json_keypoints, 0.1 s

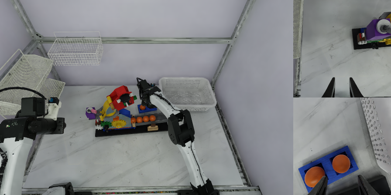R 527 -94 70, 47 -14 -87, -21 -98 4, 49. L 249 324 267, 52 -1 -85, 0 -100 1, 21. Camera -120 -41 891, 65 -2 -76, -2 -100 1
{"right": {"points": [470.8, -77.4, 174.9, 534.3, -60.4, 68.8, 519.7, -127.7, 71.7]}, "left": {"points": [186.7, 324.5, 369.8, 249.0, 303.1, 267.4, 249.0, 344.5, 267.2]}}

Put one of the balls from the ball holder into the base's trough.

{"right": {"points": [473.6, -76.7, 168.7, 536.3, -60.1, 61.8, 521.6, -128.2, 65.4]}, "left": {"points": [186.6, 324.4, 369.8, 248.9, 303.3, 267.3, 249.0, 344.2, 267.1]}}
